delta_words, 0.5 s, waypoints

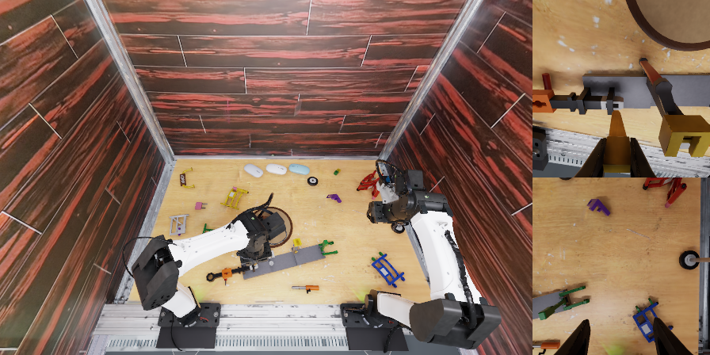R 382 680 378, 0 92 39, 100 0 -1, 60. L -36 796 266, 1 100 0, 97 -1 24, 19. Camera 911, 0 78 62, 100 0 0

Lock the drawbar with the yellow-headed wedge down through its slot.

R right 0 open 1 L right 4 down 9 away 2 tipaway 0 close 13
